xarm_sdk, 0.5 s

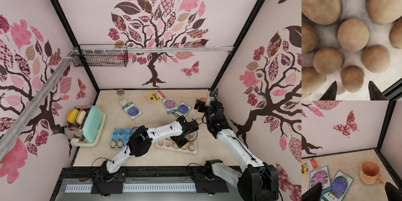R 376 -310 268, 95 -14 -27, -16 -99 -4, 94. L 177 -132 65, 1 -2 -100, -83 -56 0, 50. Camera -131 43 888, 64 0 -77, -1 -100 -1
right.set_servo_cartesian([376.2, -309.8, 268.1, -171.1, -74.2, -17.9])
right.set_gripper_position(850)
left.set_servo_cartesian([177.2, -132.3, 65.5, 179.8, -1.4, -55.6])
left.set_gripper_position(450)

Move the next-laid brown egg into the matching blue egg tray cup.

right.set_servo_cartesian([376.3, -309.8, 268.3, -171.1, -74.3, -17.9])
left.set_servo_cartesian([175.1, -130.1, 52.1, 180.4, 0.7, -56.0])
left.set_gripper_position(448)
